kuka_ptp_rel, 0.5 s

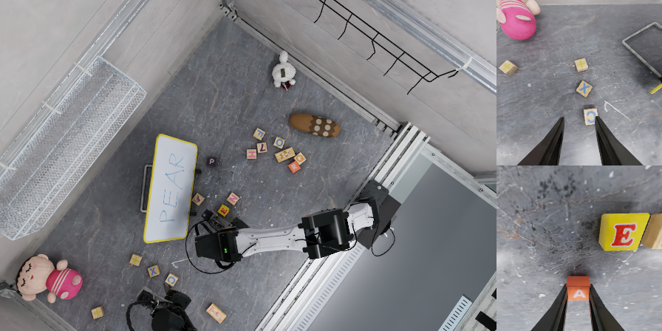R joints 47 124 94 -59 0 48, 278 2 22, 0 0 -100, -2 -100 0, 28. L joints -10 78 37 -8 -7 -7, 348 261 81, 66 0 -76, 0 -100 0, 44. Camera 321 -123 1210, 5 -6 -100, -80 -60 0

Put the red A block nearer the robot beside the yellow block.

R: PTP_REL {A1 -0.02, A2 -0.08, A3 0.10, A4 0.10, A5 -0.01, A6 -0.09}
R: GRIP(26.6)
L: GRIP(44.2)
